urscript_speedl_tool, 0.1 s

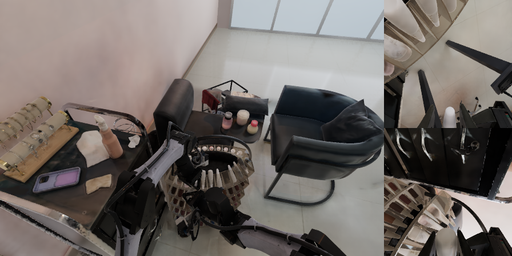R -33 721 326, -70 44 55, -37 -90 25, 22. L 0 723 375, 32 91 -25, 71 -41 -57, 28. Camera 1111, -1 71 70, 100 2 0

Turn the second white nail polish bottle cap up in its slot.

speedl(in_tool([0.000, 0.000, 0.000, 0.00, 0.00, 0.00]), a=5) # right
rq_move(211) # right
speedl(in_tool([0.001, 0.003, 0.001, 0.00, 0.00, 0.00]), a=5) # left
rq_move(181) # left
